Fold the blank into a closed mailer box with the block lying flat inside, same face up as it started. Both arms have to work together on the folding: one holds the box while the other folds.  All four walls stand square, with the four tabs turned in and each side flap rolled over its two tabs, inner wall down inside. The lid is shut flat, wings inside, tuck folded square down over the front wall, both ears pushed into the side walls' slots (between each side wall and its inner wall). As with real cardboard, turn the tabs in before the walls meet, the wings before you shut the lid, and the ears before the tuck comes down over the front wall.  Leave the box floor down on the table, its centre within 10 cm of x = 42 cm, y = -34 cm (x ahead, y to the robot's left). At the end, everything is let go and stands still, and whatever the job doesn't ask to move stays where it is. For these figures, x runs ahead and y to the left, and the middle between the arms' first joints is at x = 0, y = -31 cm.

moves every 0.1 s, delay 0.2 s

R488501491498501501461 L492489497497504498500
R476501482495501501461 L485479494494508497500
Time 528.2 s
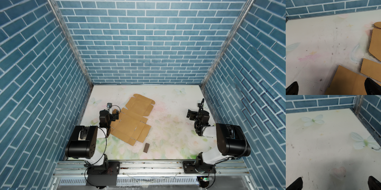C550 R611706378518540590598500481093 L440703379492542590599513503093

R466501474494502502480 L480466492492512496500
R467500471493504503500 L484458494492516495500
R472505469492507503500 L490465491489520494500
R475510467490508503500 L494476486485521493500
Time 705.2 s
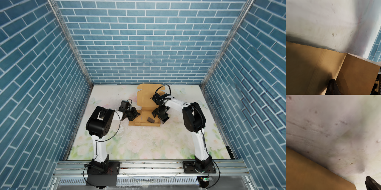C550 R536719361496599489570495429085 L498718379567567533555426538000

R505506493497500497500 L508481506507496500500
R505506493497500497500 L506481507507497500500
R505506493497500497500 L503481509507497500500
R505506493497500497500 L502481509508498500500
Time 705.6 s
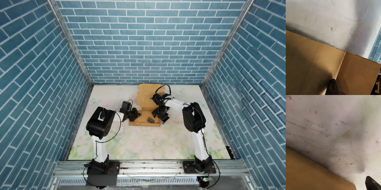C550 R536719361496599489570495429085 L499718379566567534555426539000

R505506493497500497500 L502481509508498500500
R505506493497500497500 L502481509508498500500
R505505493497500497500 L502481509508498500500
R505506493497500497500 L502482509508498500500
R505506493497500497500 L502481509508498500500
R505506493497500497500 L502481509508498500500
R505506493497500497500 L502481509508498500500
R505506493497500497500 L502481509508498500500
R505505493497500497500 L502481509508498500500
R505506493497500497500 L503483508507499500500
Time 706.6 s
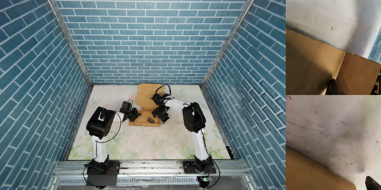C550 R536719361496599489570495429085 L499718379565567535555426539000

R505506493497500497500 L502487507506499500500
R505506493497500497500 L501494504503500500500
R505505493497500497500 L501497502
R505506493497500497500 L501498501
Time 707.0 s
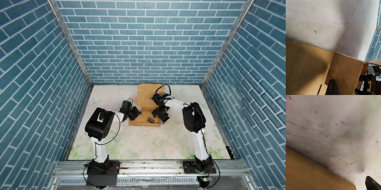C550 R536719361496599489570495429085 L500714381565565540554424536000

R505506493497500497500 L501498501
R505505493497500497500 L501498501
R505506493497500497500 L501498501
R505506493497500497500 L501498501
R505506493497500497500 L501498501
R505505493497500497500 L501498501
R505506493497500497500 L501498501
R505506493497500497500 L501498501
R505506493497500497500 L487496495501502500500
R505505493497500497500 L474495489501503500500
R505506493497500497500 L473496486500504500500
R505506493497500497500 L471500478499504500500
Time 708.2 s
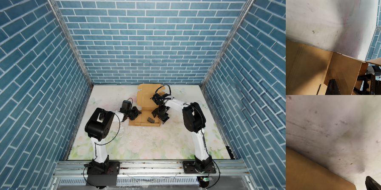C550 R536719361496599489570495429085 L498713380565564540555423533000

R505506493497500497500 L475504467497506500500
R505506493497500497500 L477507461496507500500
R505505493497500497500 L480506459496507499500
R505506493497500497500 L480505458497506499500
